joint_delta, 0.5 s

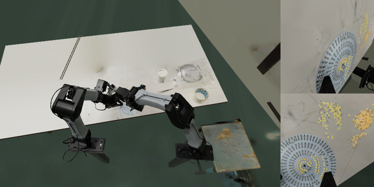R joints 62 123 94 -59 21 82, 252 30 57, 34 -13 -93, -37 -93 0, 2. L joints -12 100 37 -8 43 -25, 269 139 14, 11 -71 -70, 6 -70 72, 0. Camera -182 4 1000, 48 1 -88, 6 -100 2

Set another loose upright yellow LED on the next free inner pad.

R517565582391499731498 L500500500500500500501
